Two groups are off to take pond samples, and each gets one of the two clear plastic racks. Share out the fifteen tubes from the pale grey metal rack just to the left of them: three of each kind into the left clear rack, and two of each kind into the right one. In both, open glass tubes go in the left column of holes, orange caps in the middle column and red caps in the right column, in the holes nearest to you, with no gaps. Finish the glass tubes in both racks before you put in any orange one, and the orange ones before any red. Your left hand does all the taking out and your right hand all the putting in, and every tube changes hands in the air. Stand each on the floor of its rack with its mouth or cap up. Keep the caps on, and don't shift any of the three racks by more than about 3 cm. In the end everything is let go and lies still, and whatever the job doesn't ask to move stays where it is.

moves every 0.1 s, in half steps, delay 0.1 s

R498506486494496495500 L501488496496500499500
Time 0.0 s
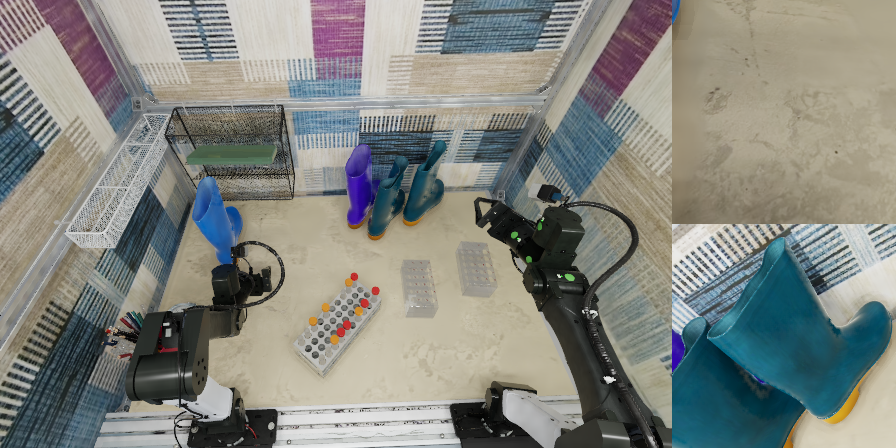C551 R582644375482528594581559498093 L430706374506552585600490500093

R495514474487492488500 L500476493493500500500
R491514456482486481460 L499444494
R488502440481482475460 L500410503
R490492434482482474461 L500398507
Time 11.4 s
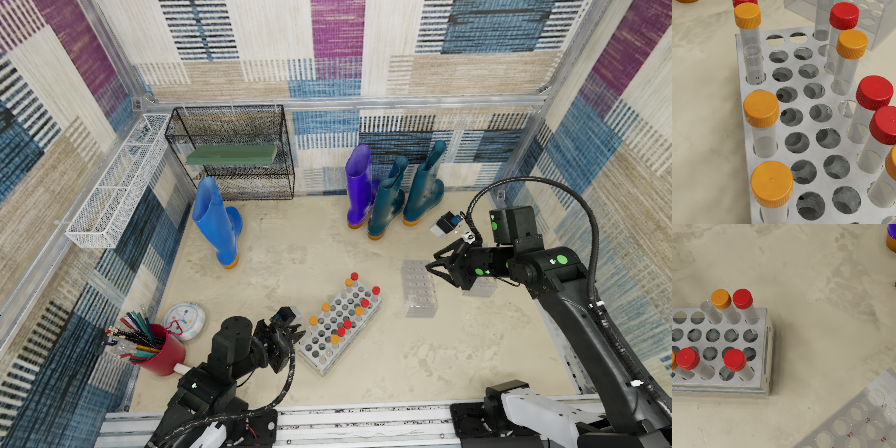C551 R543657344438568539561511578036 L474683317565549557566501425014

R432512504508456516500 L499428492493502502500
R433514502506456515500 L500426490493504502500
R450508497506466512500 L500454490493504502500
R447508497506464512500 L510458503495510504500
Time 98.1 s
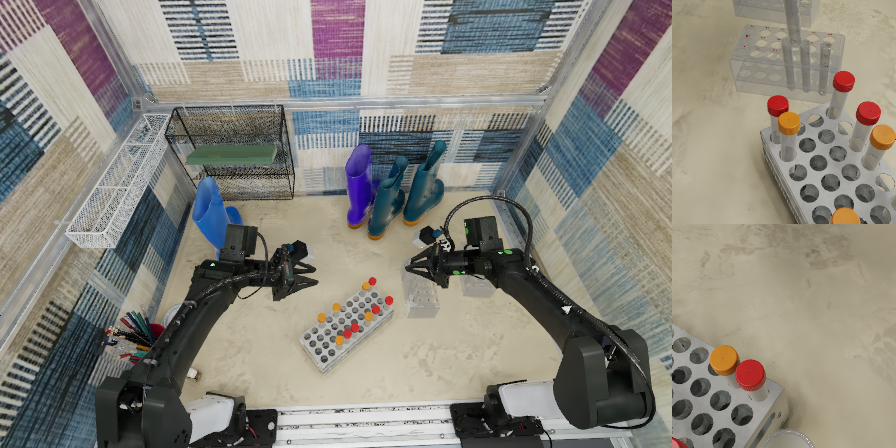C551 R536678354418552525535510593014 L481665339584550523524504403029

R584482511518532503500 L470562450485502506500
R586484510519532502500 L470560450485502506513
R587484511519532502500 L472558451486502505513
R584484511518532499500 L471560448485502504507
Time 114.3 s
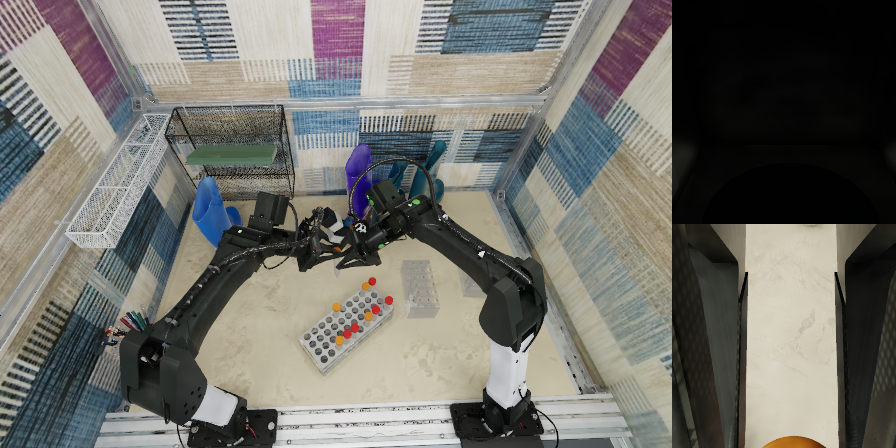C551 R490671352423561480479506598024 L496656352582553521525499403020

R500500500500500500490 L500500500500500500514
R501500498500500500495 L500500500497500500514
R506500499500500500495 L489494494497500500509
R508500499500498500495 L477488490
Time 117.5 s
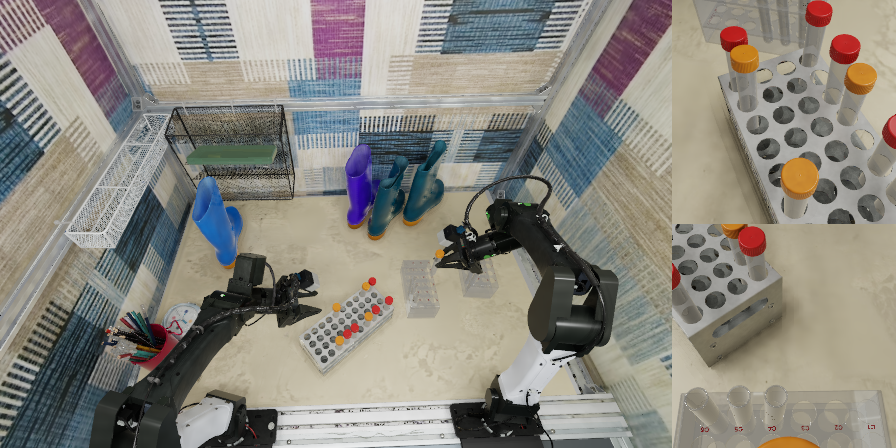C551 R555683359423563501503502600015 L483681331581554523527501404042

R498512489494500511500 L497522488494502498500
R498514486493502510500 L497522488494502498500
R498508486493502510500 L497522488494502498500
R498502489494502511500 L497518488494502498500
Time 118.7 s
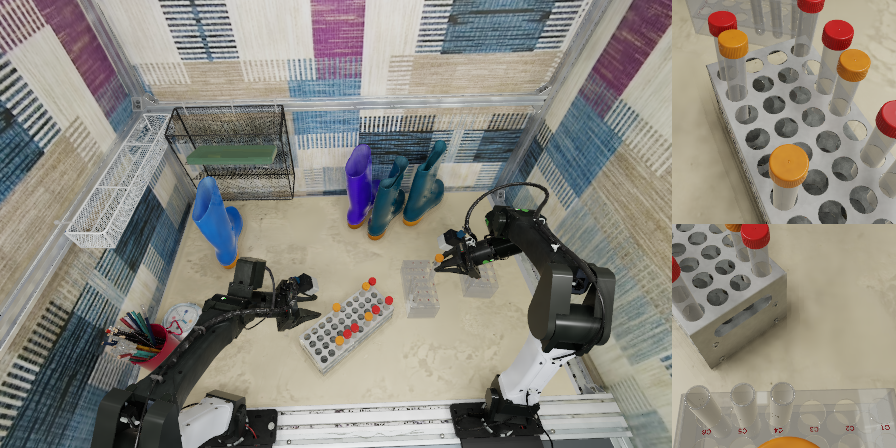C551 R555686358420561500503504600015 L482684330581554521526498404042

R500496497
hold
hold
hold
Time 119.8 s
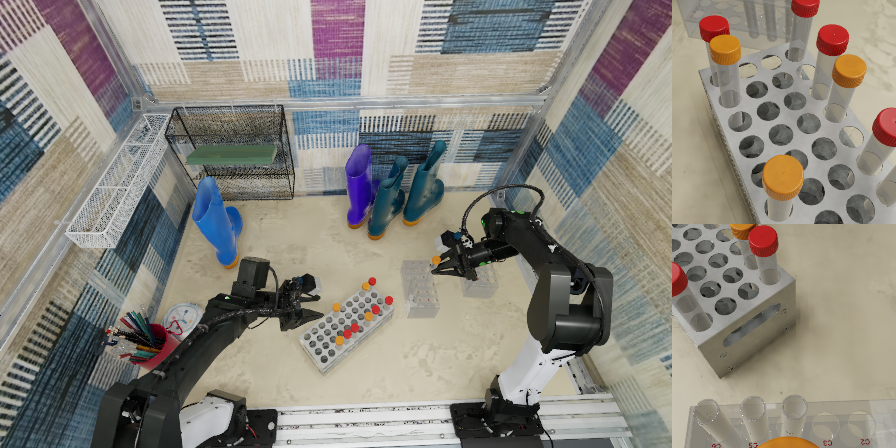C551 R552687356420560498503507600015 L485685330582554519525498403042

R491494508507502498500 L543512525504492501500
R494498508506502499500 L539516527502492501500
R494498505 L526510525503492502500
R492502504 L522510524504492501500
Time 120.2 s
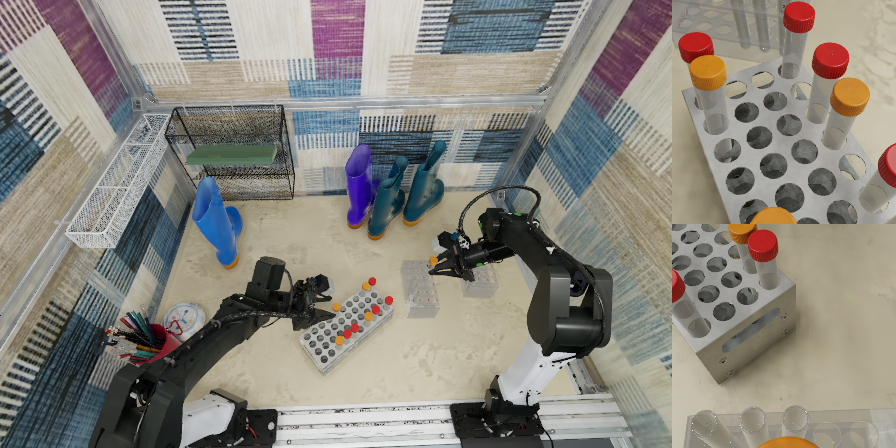C551 R551688356420560499504506600015 L492687331582554518524497403042

R494506505 L519508522504492501500
R494504505506500499500 L517508518504494501500
R492506507506500499500 L512512514502494501500
R492508507506500499500 L509510514503494502500
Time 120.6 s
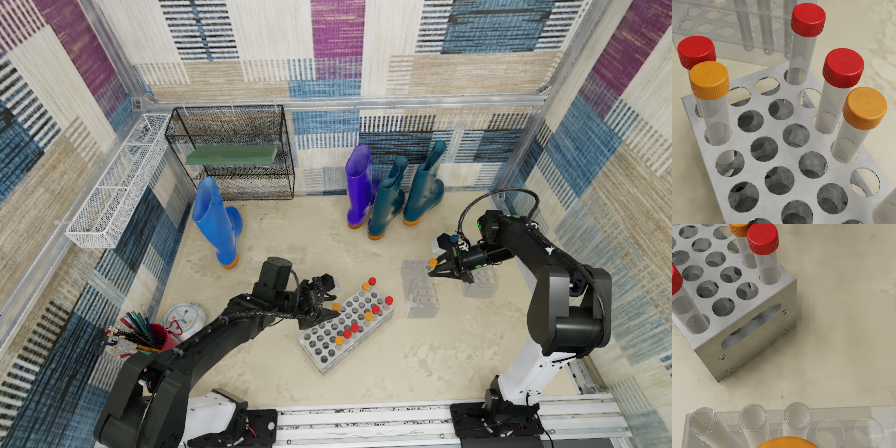C551 R551689356420560499504506600015 L494689332582554519524498403042

R494508505 L507510510
R494508505 L506508509
R492510507 L503508510
R492510507 L503508510
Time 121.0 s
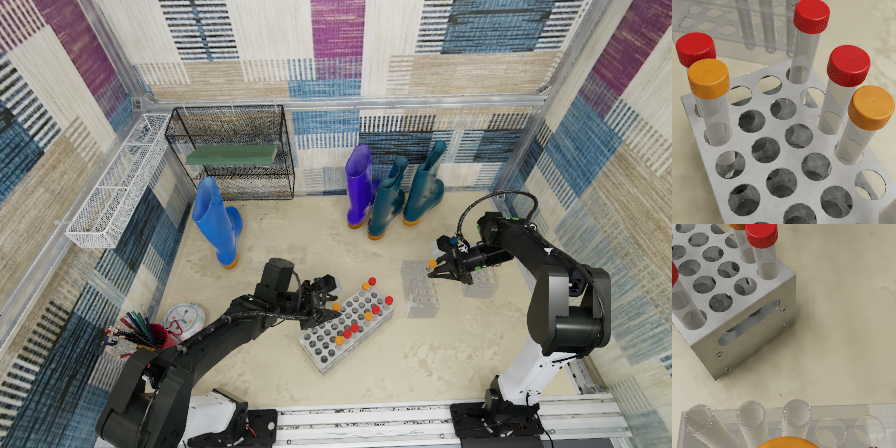C551 R551691356420560500504506600015 L495690332582554520525498403042

R494510505 L503508510
R494510505 L503506510
R494508505 L503504510
R494506505 L504502508
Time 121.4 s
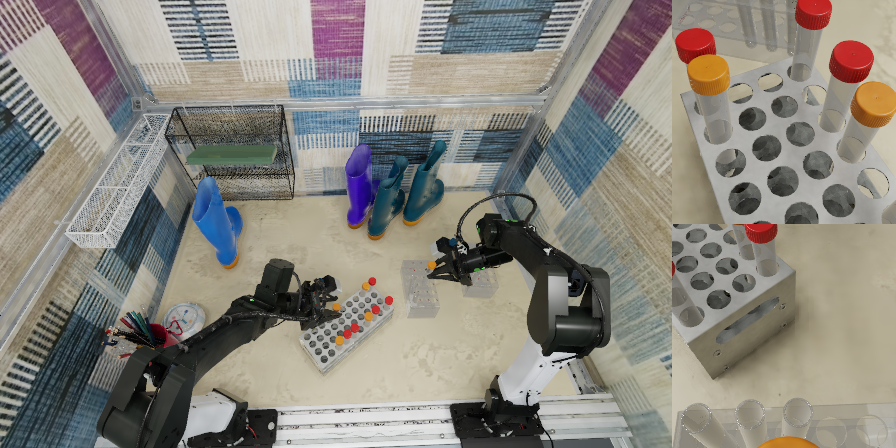C551 R551692356420560500504505600015 L495691333582554520525498403042

R494504505 L502504507
R494504505 L502502507
R494504505 L501502506
R494502505
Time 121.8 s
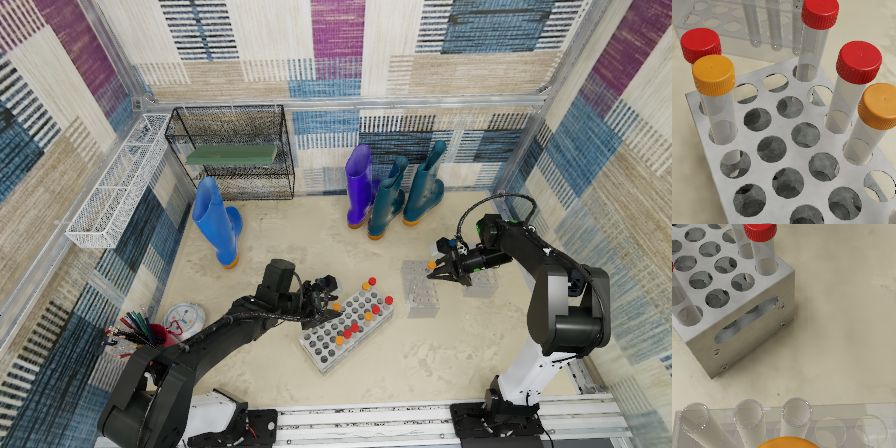C551 R551692356420559501504505600015 L495691333581554521526499404042

R495502504
hold
hold
hold
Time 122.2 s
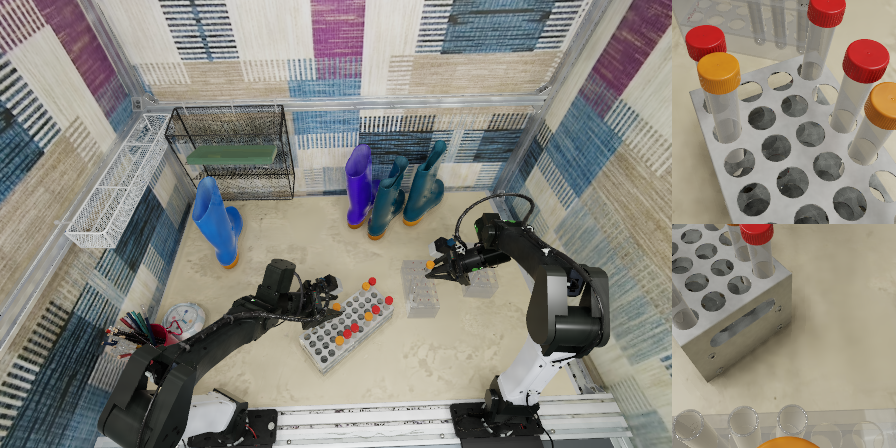C551 R550692357420560501504504600015 L495692334581555522527499404042

hold
hold
R502514501500500497500 L500498500498502499474
R502526504499500494500 L500498500498502499474
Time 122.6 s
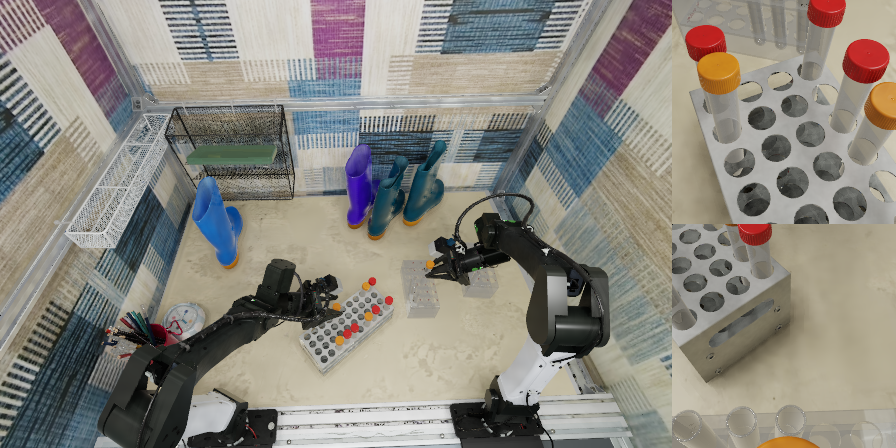C551 R550692357420560501504504600015 L495692334581555522527499404036

R502546504499500492500 L500498500498502499486
R501562506498500489500
R502570504496500489500 L500494497
R502566507497500490500 L500490497498502496500
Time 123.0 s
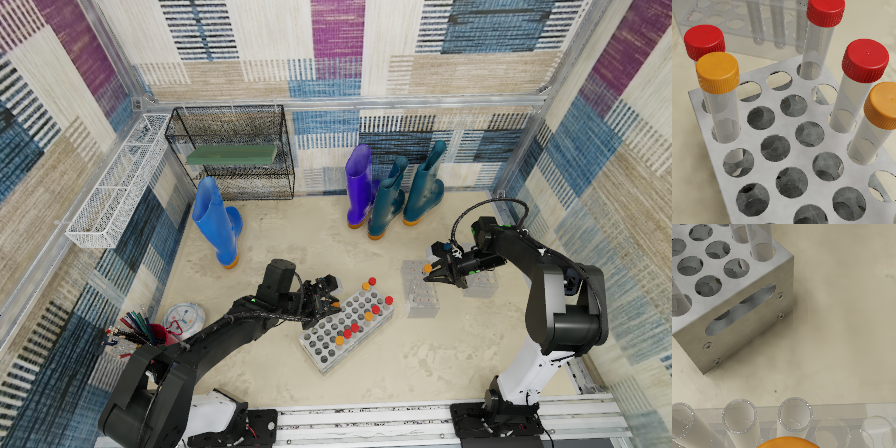C551 R549698356421562500504505600015 L495692334581555522527499404020

R504546508498500493500 L497480498496502495506
R504530505 L495470496496502495500
R504518505501500496516 L492454497
R503512502500500497516 L491442496
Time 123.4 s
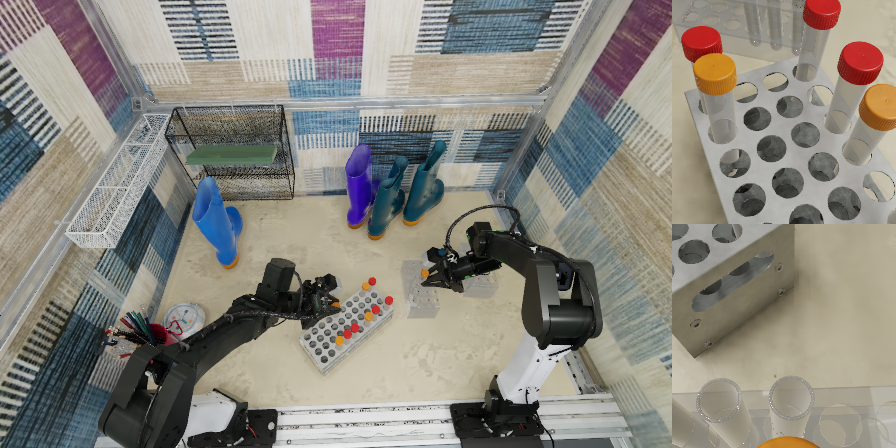C551 R549704357423563500504506600017 L495691333581555520526497404020

R504510501498500496511 L489426494
R507508498 L488420493500500497500
R519496495 L486420492
R533484493496498499500 L484422491
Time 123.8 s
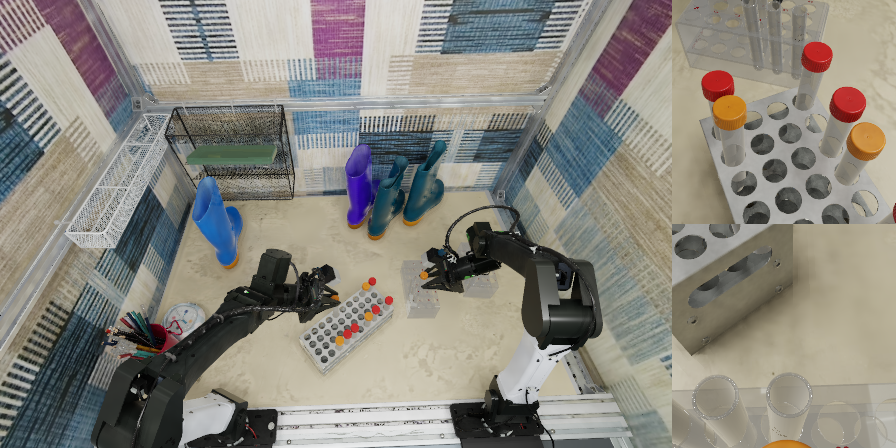C551 R549704357423564500504505600030 L495681334582553520526497404020

R535458494 L484426488
R537436501497498500500 L484426488
R507426498498496503500 L486434489
R479422491495494504500 L487440490
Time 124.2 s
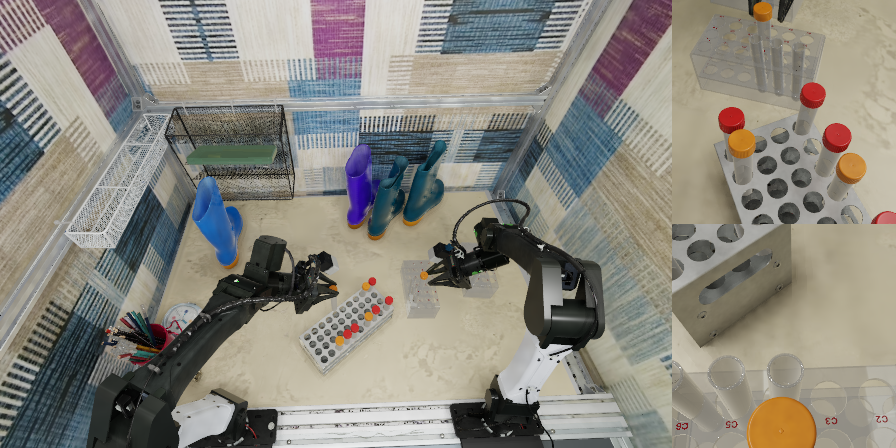C551 R553699357423564499504506600030 L494669334582553521526496404020

R457418487495492506500 L488448493
R457424490498494506500 L490460493
R452420491498496509505 L493462500
R448418493497496510506 L495466506
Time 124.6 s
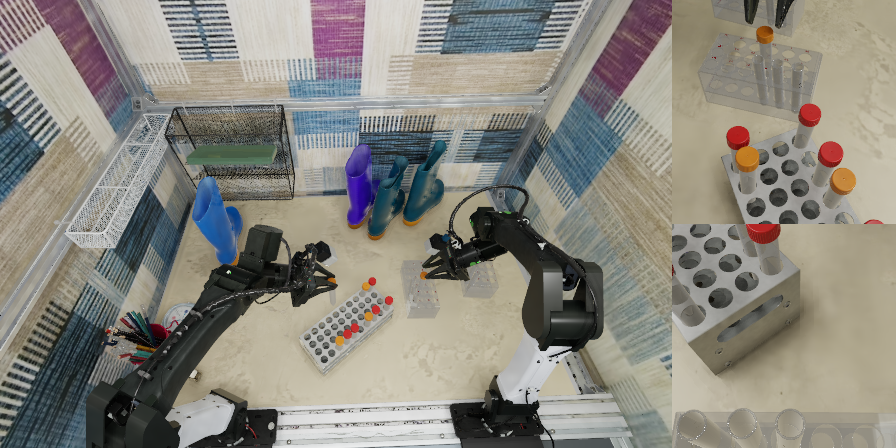C551 R548690357423564495500508600031 L493661334582553520526496404020

R438410496498494513500 L496462515501502498500
R447418497499496512500 L495468514
R446420495498498513500 L498474516
R445420493498496513500 L500476520
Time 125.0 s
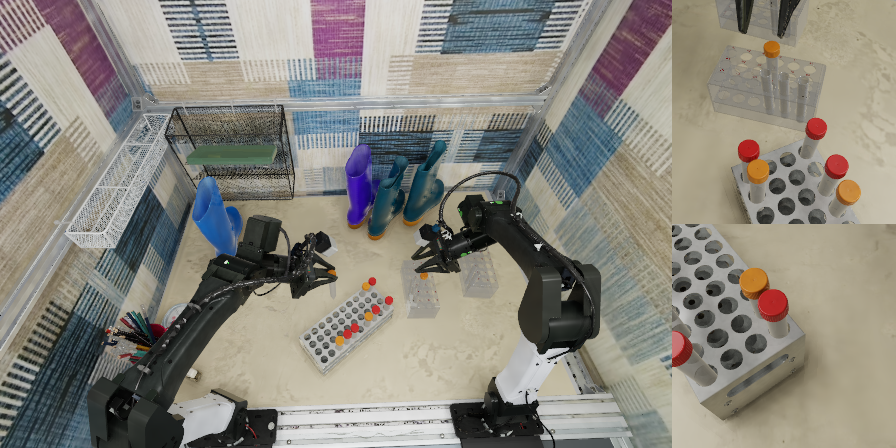C551 R540682357422562491495508600036 L493657337582553520526496404020

R434410495499494514500 L502472527503502500500
R445418496502496514500 L500476523
R440430497499496514500 L502480524
R435442496498494513500 L503484530
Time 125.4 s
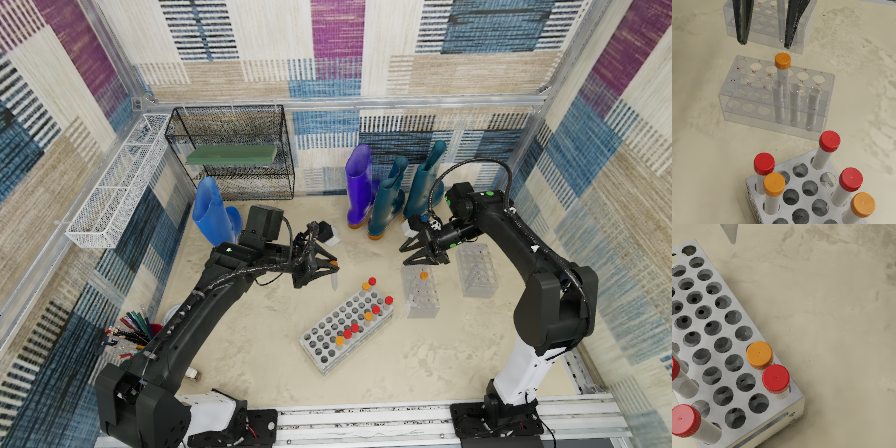C551 R531672357420560489491507599036 L494654341582553520526497403020

R422436501501492516500 L505486536
R434446505501494516500 L503488530
R437466510499494514500 L500490523
R442480511498494513500 L500490517
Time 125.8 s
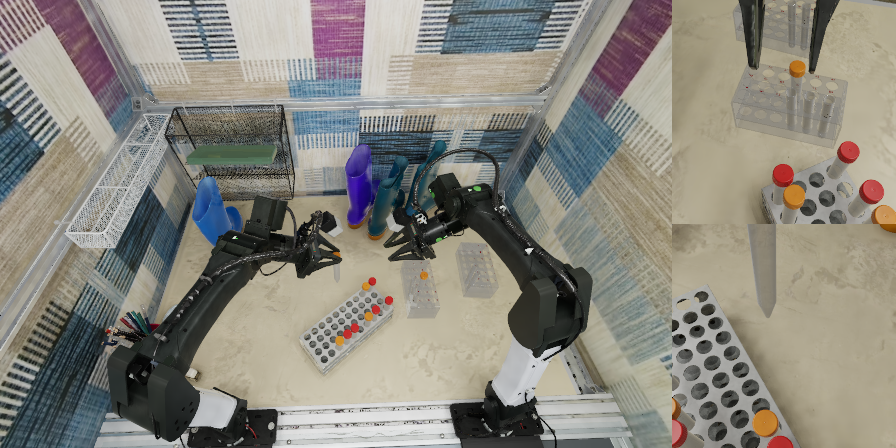C551 R520665355419556485486506599036 L496653346582553520526497403020

R440484510500494513500 L500490517
R446482509502494514500 L500490517
R456480512502496514500 L499490514
R463480512503496512500 L497490510
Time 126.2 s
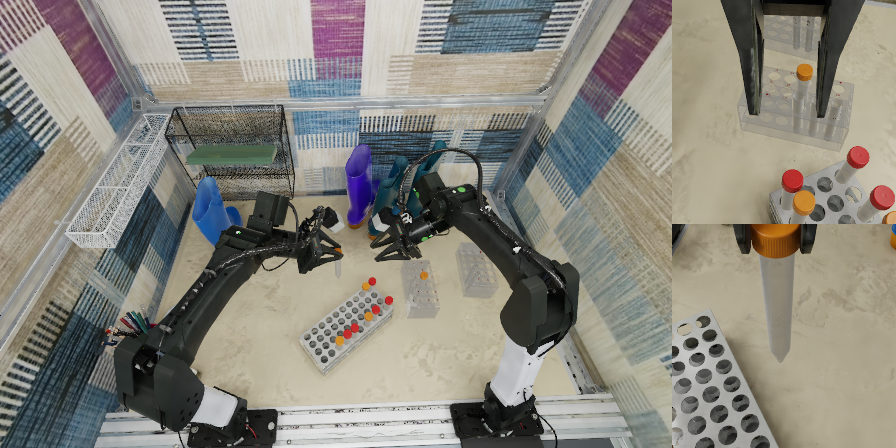C551 R512665355418554482482507598036 L497653349582553520526497403020

R473482512502498511500 L495492506
R476482509503498510500 L495490506
R477482507503496510500 L497490508
R474484508503496510500 L498490509
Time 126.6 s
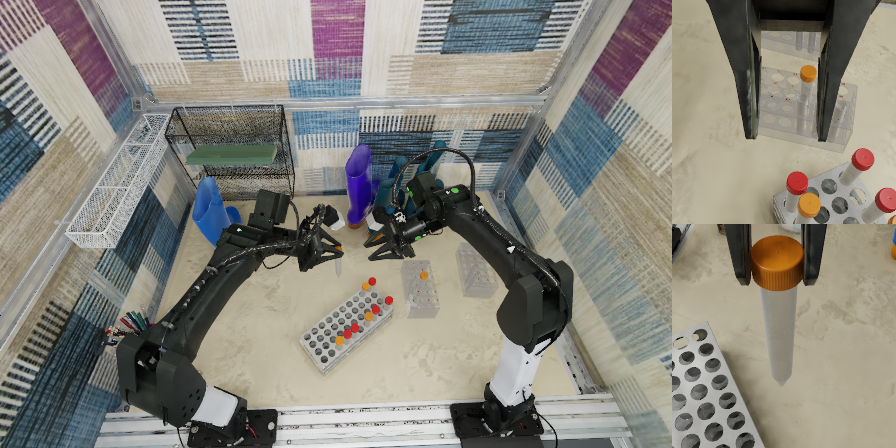C551 R508664355417553481482507598036 L497653350582553520526497403020

R472484507503496510500 L497492508
R475486506503496510500 L497492508504502498500
R482484507503496510500 L496492505
R487484508503498510500 L496490505
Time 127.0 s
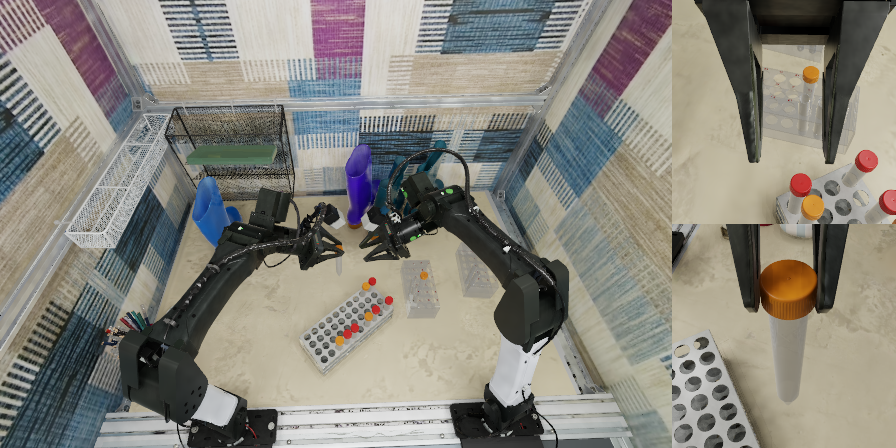C551 R506665354417552479480508598036 L497653351582553520525497403020

R490484510504498508500 L496488505
R491484508504498508500 L496488505
R492484507504498508500 L496490502
R492484507504498508500 L497496500
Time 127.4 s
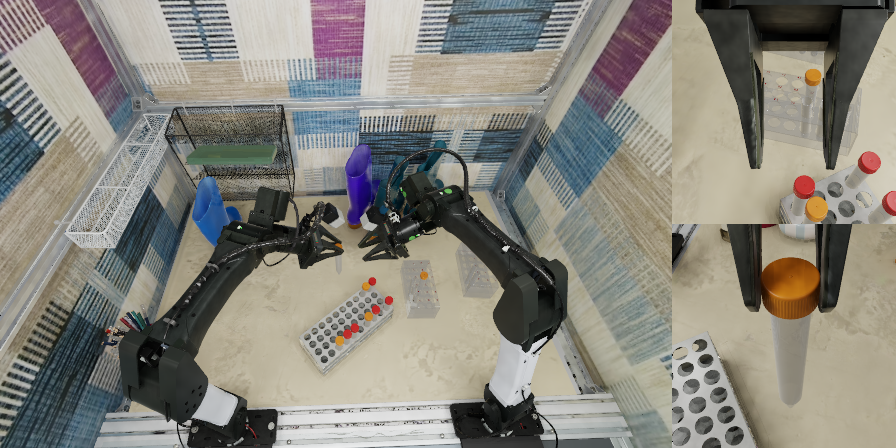C551 R505664355417552479480507598036 L497652352583553520525498403020

R494486505502498507500
R495490504501498506500
R496496502
hold
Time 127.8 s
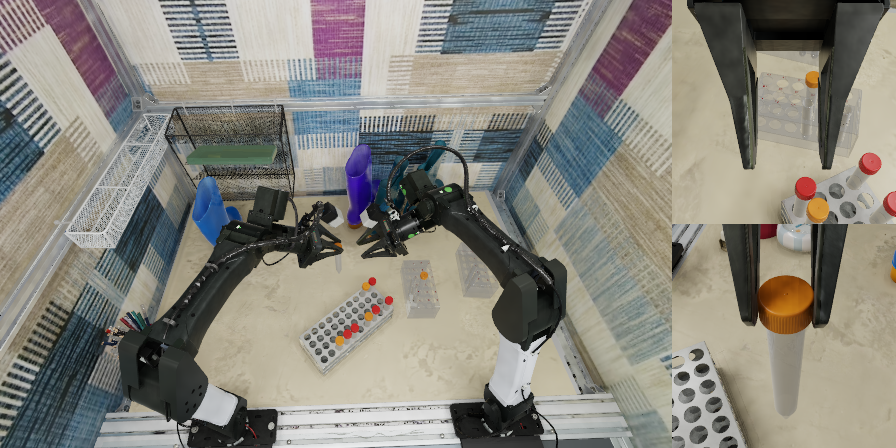C551 R504662355416550479479506598036 L497652352583552520525498403020

hold
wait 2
R500508500503502490500
R497518500505502481500
R470522497507502475500
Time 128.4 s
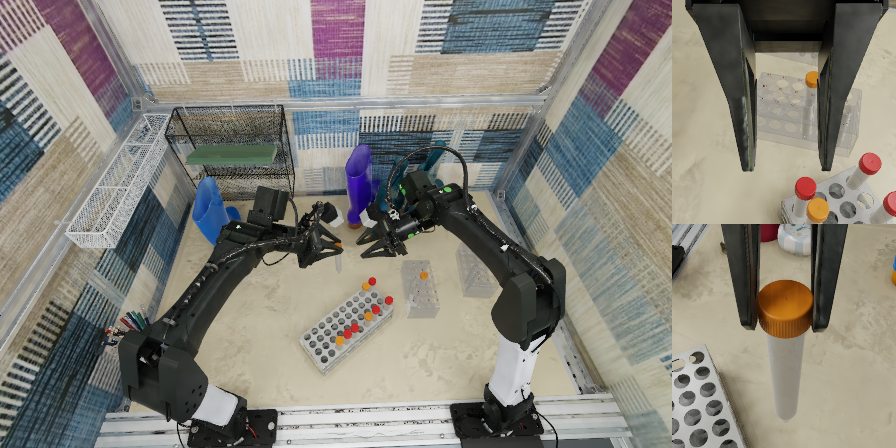C551 R503662355416550479478505598036 L497652352583552520525498403020

R448530493506504469500
R438530488503504472500
R440524492503506480500
R464518505504510485500
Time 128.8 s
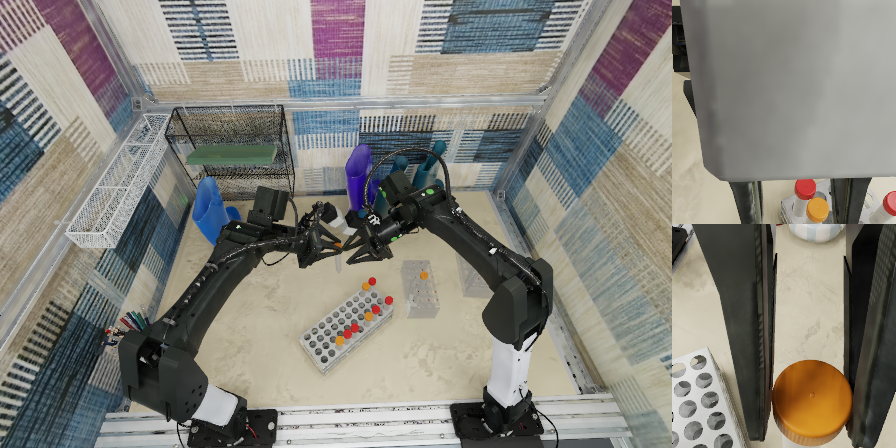C551 R494664351421557477475505597036 L496652352583552520525498403020

R482514511504510488500
R496510515504510491500
R499508514505508494500
R500506513505506494500
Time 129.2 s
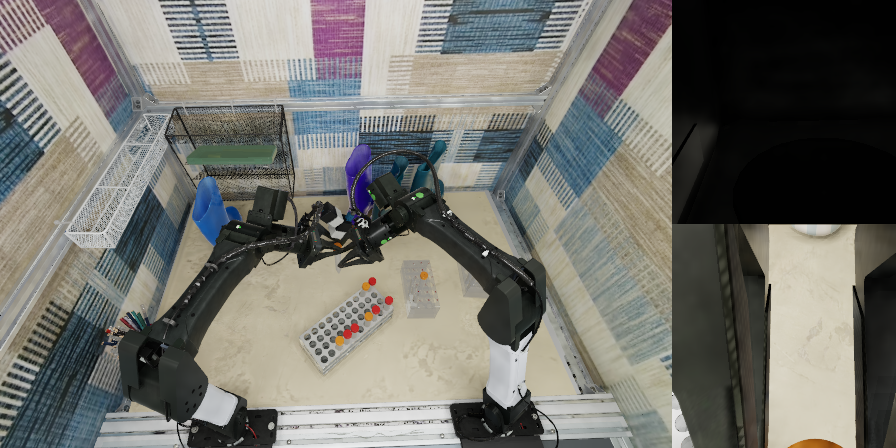C551 R491665351423560478477506597036 L496652352583552520525498403020

R502506511505504494500
R502506511504504495500
R501506508504504495500
R502504507504504495492
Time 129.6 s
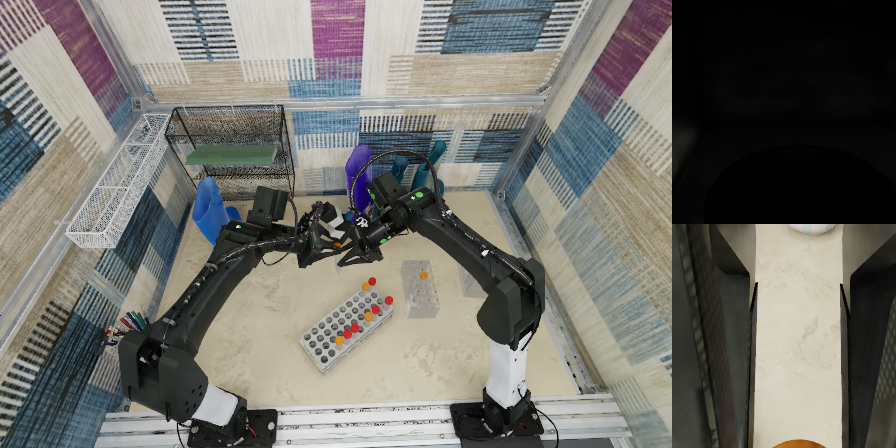C551 R490666352423561479478506597036 L496652352583552520525498403020

R502504504502502497492
R502502504501502498477
R502500501501500498482
R502500501500500500490 L501500498499500502514
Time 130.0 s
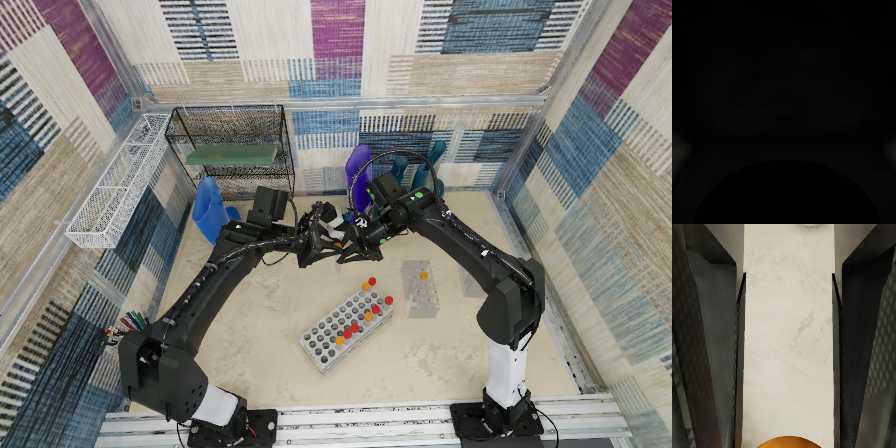C551 R491666352424562480479505598017 L496652352583552520525498403020

R502498501500500500495 L501500498499500502514
R504498501500500500495 L488494496499500502509
R509498502500500500495 L475488493
R522498504502504501505 L470484493502498501500
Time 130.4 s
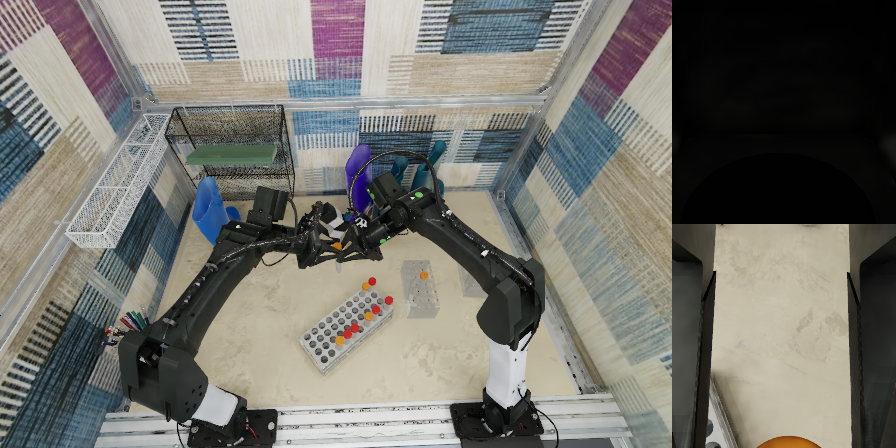C551 R491666352424562480479505598015 L496652351583553519525497403033

R534498508502510501500 L469478494503496500500
R559498502502524501500 L483482490507494498500
R582486502503538502500 L492488487508490496500
R592472497506548505500 L505510486507484498500
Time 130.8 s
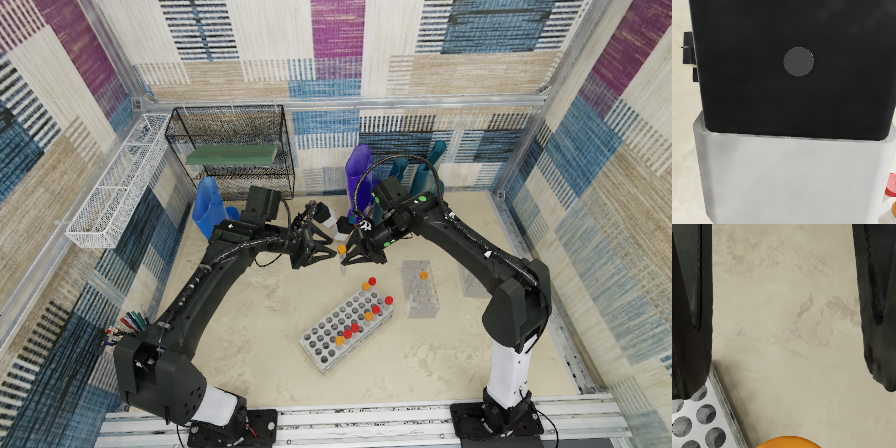C551 R496670352425564483485508599015 L492652351582554522527497404033

R592464502510552507500 L516530489504478498500
R561472506510538507500 L517524498504480498500
R561484509506538505500 L519524502506478499500
R568494509505542504500 L521524506507474498500
